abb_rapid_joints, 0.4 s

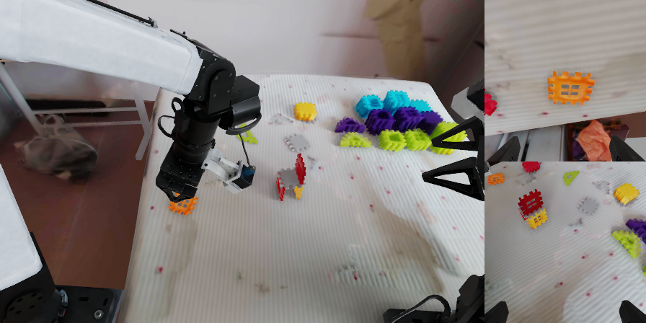R joints -30 74 52 -69 -50 -90, 233 -295 167, 38 67 -64, 87 -50 -1, 93. L joints -45 104 71 -67 -14 52, 226 138 72, 6 28 -96, -99 16 -1, 76. Camera -99 22 501, 67 1 -75, 5 -100 3
T_ROB_R: MoveAbsJ [-29.7,73.6,52.0,-68.9,-49.5,-89.9], vmax, fine, tool0;
T_ROB_R: g_MoveTo 93.4;
T_ROB_L: MoveAbsJ [-45.4,103.6,70.7,-66.6,-13.9,52.1], vmax, fine, tool0;
T_ROB_L: g_MoveTo 76.1;

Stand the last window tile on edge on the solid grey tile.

T_ROB_R: MoveAbsJ [-29.7,73.5,52.0,-68.9,-49.5,-89.9], vmax, fine, tool0;
T_ROB_R: g_MoveTo 94.6;
T_ROB_L: MoveAbsJ [-46.5,106.1,68.0,-63.7,-15.7,53.0], vmax, fine, tool0;
T_ROB_L: g_MoveTo 75.7;
